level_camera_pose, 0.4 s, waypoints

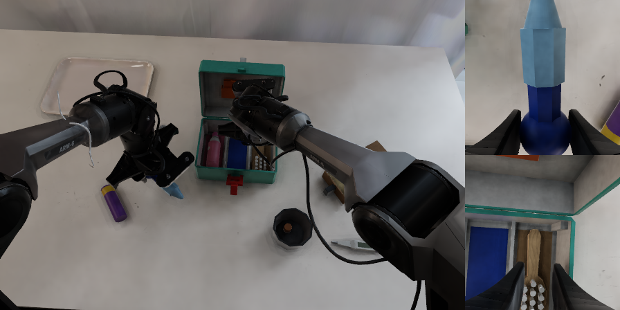R 67 616 401, 16 92 37, 99 -14 -7, 23. L -169 630 325, -7 100 6, -65 0 -76, 37. Camera 693, 0 87 50, 100 -1 0
R517654350516592537599486493023 L458657331493600506435500424037

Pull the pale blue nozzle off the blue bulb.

R517654350516592537599486493022 L458656331493600505434499425000
